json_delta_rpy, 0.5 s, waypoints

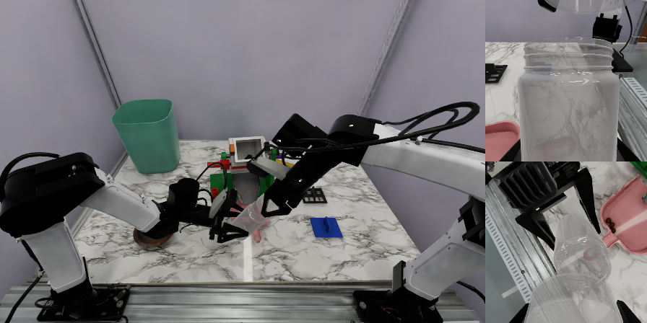R 153 -69 222, 2 47 -88, 82 -51 -26, 62. L 170 -5 121, -7 -98 -21, -100 6 5, 62. Camera -176 7 636, 77 -1 -64, 0 -100 1

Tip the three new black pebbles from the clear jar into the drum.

{"right": {"position": {"x": 4.2, "y": 5.4, "z": 3.2}, "rotation": {"roll": 1.2, "pitch": -0.8, "yaw": 0.0}, "grip": 0.54}, "left": {"position": {"x": -2.5, "y": -1.0, "z": 15.2}, "rotation": {"roll": -2.0, "pitch": -2.9, "yaw": -0.6}, "grip": 0.40}}
